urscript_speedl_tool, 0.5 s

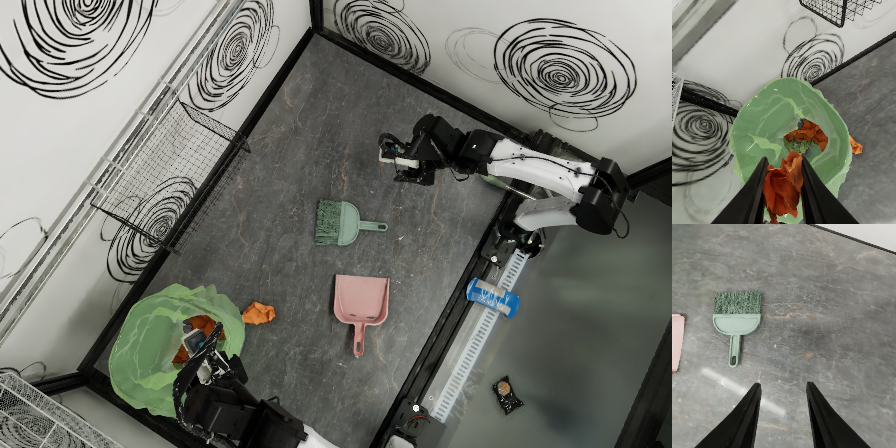R 159 1080 358, -57 82 5, 10 1 100, 46. L -257 888 -82, -66 63 41, 73 41 55, 32. Camera 1224, 0 98 20, 100 0 0

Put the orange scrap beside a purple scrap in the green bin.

speedl(in_tool([0.000, 0.000, 0.000, 0.00, 0.00, 0.00]), a=5) # right
rq_move(127) # right
speedl(in_tool([-0.009, -0.035, 0.108, 0.01, 0.01, 0.01]), a=5) # left
rq_move(83) # left
